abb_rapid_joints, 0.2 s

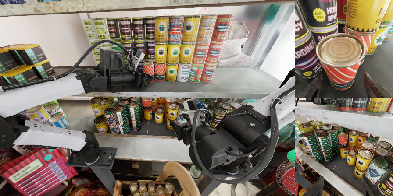R joints 118 57 42 -54 75 68, 64 -81 234, 81 53 -25, 55 -83 1, 60. L joints -48 56 54 -15 -4 -2, 248 61 329, 71 -65 -29, -68 -74 1, 66. Camera -245 5 570, 79 8 -60, 8 -100 -4
T_ROB_R: MoveAbsJ [117.6,57.4,42.0,-53.5,74.7,67.7], vmax, fine, tool0;
T_ROB_R: g_MoveTo 59.9;
T_ROB_L: MoveAbsJ [-47.8,56.4,53.6,-14.7,-4.5,-1.7], vmax, fine, tool0;
T_ROB_L: g_MoveTo 66.5;

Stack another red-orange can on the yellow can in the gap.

T_ROB_L: MoveAbsJ [-47.4,58.1,53.1,-10.9,-4.8,-1.4], vmax, fine, tool0;
T_ROB_L: g_MoveTo 67.6;
